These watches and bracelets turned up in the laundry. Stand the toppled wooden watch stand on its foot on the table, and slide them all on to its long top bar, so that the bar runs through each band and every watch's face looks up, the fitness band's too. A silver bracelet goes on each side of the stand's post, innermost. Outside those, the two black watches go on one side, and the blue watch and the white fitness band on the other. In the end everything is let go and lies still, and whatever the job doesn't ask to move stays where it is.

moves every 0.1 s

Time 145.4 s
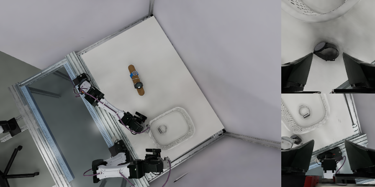C582 R527789188557582505509500400085 L502840241548587489460511409084

L502517500
L502517499
L502517499
L502517499
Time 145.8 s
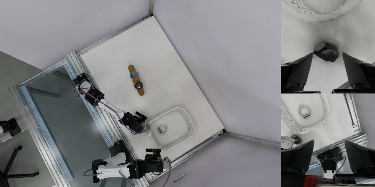C582 R527789188557582505509500400085 L503841242549587490461512409084

L502515499
L500510499
L500506499
L499506499
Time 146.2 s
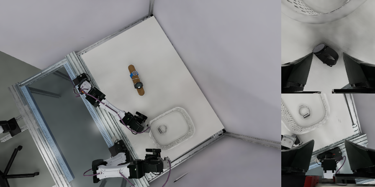C582 R527789188557582505509500400085 L503843242548587491461512409084

L499505498
L499505498
L499505498
L499505498
L499505498
L499505498
L499505498
L499505498
L499504498
L498505498499501501476
L498505498499501501476
L497505497499501502482
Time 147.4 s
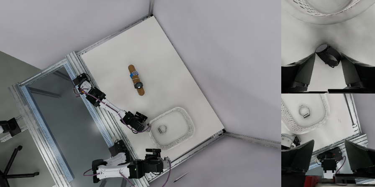C582 R527789188557582505509500400085 L504843244549587492462513408069

L496505493498501502492
L496505492498502502492
L495505492498502502492
L496505493
L496505493
L495505493
L495505492
L495505492
L496505493
L496505493
L495505493
L495505493
L495506493
L495505493
L496505493
L495505493
L495505493498502502517
L495505493498501502517
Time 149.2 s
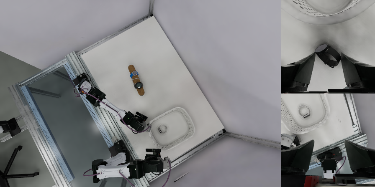C582 R527789188557582505509500400085 L504843243549587491462512408077

L495505493498501502515
L494506496
L493505497
L494505498
L494505499
L495500500
L495496501
L496485502501500502500
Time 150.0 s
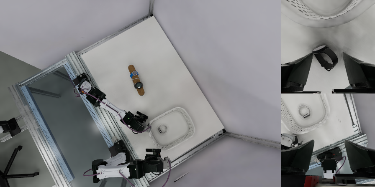C582 R527789188557582505509500400085 L505843242549586490462511408085

L496474503
L497463504
L499454506502499500500
L502451507503498498500
